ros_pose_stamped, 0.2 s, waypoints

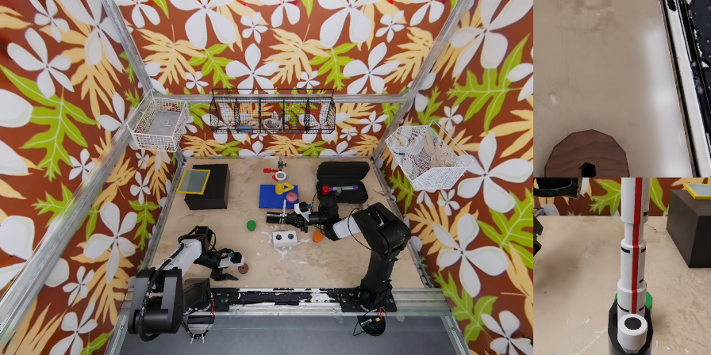R 282 -9 109, 1 99 -10, 100 -1 0, 8. L 99 185 41, -13 -72 -68, -99 10 8, 62. Camera -125 60 896, 63 1 -78, 0 -100 -1
right_pose: {position: {x: 0.2818, y: -0.0093, z: 0.1086}, orientation: {x: -0.526, y: -0.524, z: -0.475, w: 0.472}}
right_gripper: {position: 0.0080}
left_pose: {position: {x: 0.0989, y: 0.1854, z: 0.0409}, orientation: {x: 0.625, y: -0.669, z: 0.241, w: 0.322}}
left_gripper: {position: 0.0619}

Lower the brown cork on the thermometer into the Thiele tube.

right_pose: {position: {x: 0.2818, y: -0.0093, z: 0.1085}, orientation: {x: -0.526, y: -0.525, z: -0.474, w: 0.473}}
right_gripper: {position: 0.0000}
left_pose: {position: {x: 0.1122, y: 0.1676, z: 0.0274}, orientation: {x: 0.613, y: -0.677, z: 0.275, w: 0.302}}
